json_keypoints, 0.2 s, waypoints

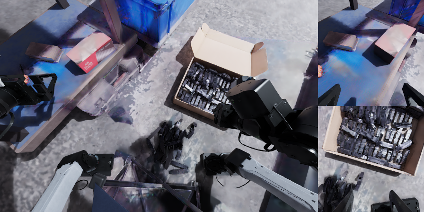R 185 -231 209, 40 -5 -91, -15 -99 -2, 55. L 269 354 306, 83 0 -55, 1 -100 2, 95. Camera 87 -1 610, 29 -1 -96, -1 -100 0
{"right": {"points": [136.1, -225.5, 318.2, 190.2, -193.9, 209.2, 178.9, -268.1, 207.9]}, "left": {"points": [169.0, 353.7, 372.3, 269.8, 296.9, 306.8, 268.1, 411.5, 305.0]}}

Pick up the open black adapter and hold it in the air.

{"right": {"points": [114.8, -200.3, 297.5, 174.0, -183.5, 189.2, 153.2, -247.4, 188.7]}}
